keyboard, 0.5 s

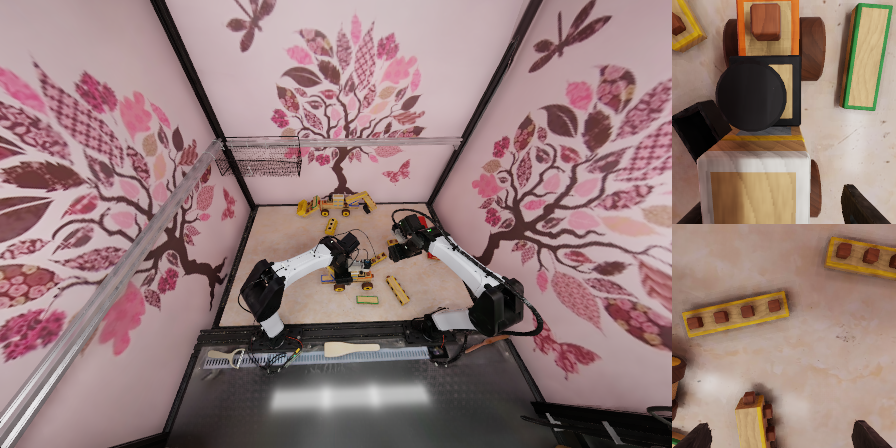R 282 722 432, -9 95 29, 95 -1 32, 79. L 52 765 352, 29 96 3, 4 2 -100, 64. Camera 871, 0 77 64, 100 0 0

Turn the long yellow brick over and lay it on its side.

R> d3 f50 s61 k11 q4 l5 L> a12 r49 s3 q1
